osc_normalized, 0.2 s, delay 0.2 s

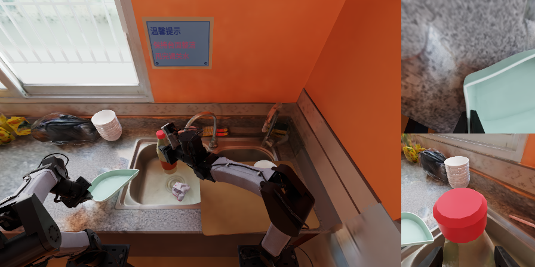R 349 78 245, 63 71 -31, 74 -68 -5, 53. L 202 398 79, 20 -13 -97, 80 -55 23, 4. Camera -124 -66 818, 68 0 -73, 0 -100 0

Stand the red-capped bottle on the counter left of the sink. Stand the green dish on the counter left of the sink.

[-0.050, 0.183, -0.012, -0.001, -0.002, 0.007, 0.73, 0.012, 0.175, -0.014, -0.005, -0.001, 0.050, 1.00]
